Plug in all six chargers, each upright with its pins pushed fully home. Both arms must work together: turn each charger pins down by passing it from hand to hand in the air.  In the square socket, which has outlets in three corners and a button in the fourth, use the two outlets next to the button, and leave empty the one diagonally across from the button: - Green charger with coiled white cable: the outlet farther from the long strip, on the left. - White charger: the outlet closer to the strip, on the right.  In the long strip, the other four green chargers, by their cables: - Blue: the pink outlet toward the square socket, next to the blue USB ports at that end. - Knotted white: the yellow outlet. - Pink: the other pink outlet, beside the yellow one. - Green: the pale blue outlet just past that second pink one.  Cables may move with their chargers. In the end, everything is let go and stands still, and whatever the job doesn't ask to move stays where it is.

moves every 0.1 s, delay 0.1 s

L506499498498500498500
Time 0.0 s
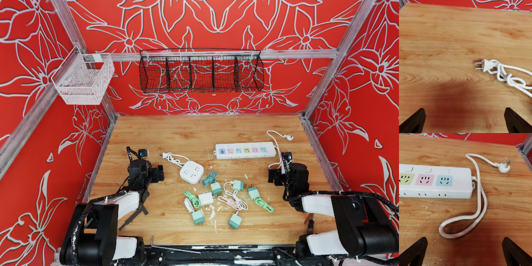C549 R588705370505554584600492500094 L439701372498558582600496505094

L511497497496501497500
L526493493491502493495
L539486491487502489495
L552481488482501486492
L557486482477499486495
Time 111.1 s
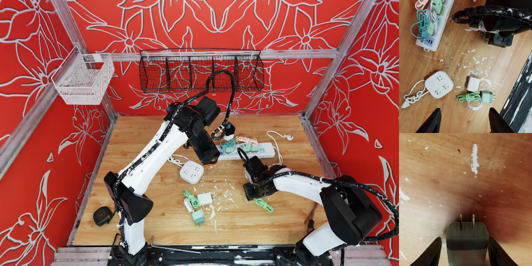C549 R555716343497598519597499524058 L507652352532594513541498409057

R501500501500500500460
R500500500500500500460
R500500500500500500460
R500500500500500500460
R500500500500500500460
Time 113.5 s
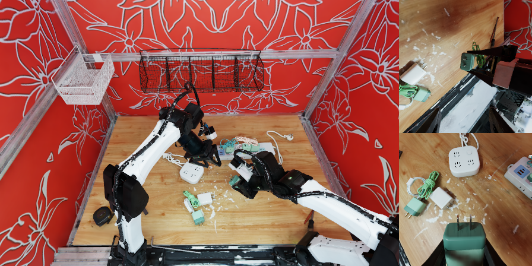C549 R530682340443574535559506580041 L509658345560576477570435471057

R465458495518477517490 L499491492498500496500
R476466496513485513490 L499491494498500497500
R483473497510490510490 L499495495
R487477498508494508490 L499498496
R489479499507495507490 L499500498
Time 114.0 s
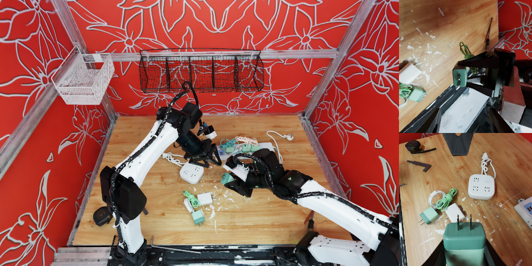C549 R522675339429563531542502591041 L510656344564573476568432472057

R490480499506496507490
R490481498506496506490
R492483499505497506490
R494485499504498504490
R497489501503499503490
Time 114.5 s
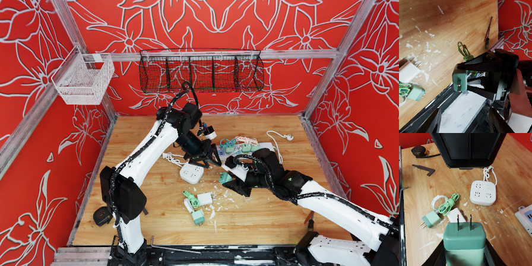C549 R520672339426559531538500592041 L509656343564573475568432473057

R499494501
R500496501
R500497501
R500498501
R500498501
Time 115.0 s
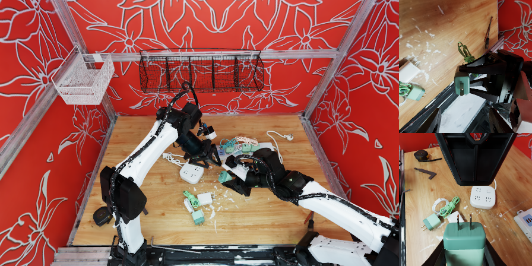C549 R520671339424557531537499593041 L509656343564573475568432473057

hold
hold
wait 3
L502504500
L504507499
L509515496499499501500
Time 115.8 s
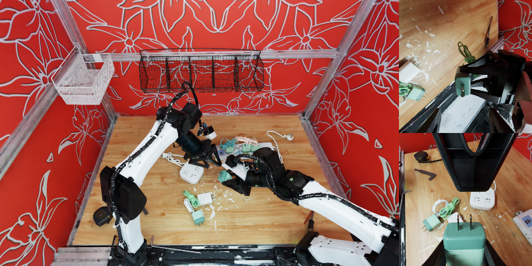C549 R519670339424557532538499593041 L509656343564573475568432473057

L514521493499498502500
L519522493
L522522494
L520519498503498500500
L518517500503498500500
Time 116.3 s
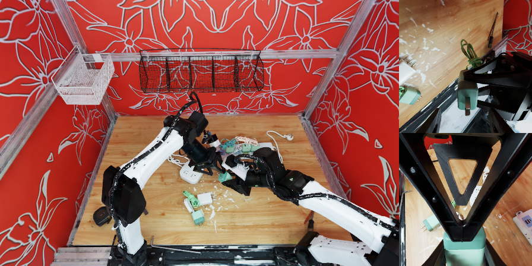C549 R519670339424557532538499593041 L514664340562573473570432477057

L514511501504498500500
L511508501504499499500
L507504501503499500500
L505502501
L504501501
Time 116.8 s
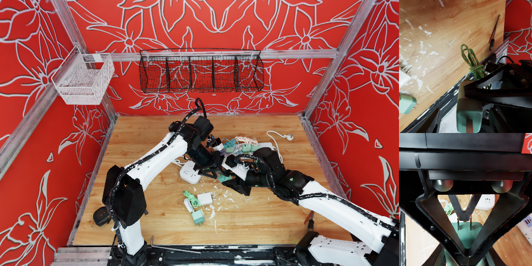C549 R519670339424557532538499593041 L517668340563574474570432477057

L503501500
L503501500
L503501500
L502501500
hold
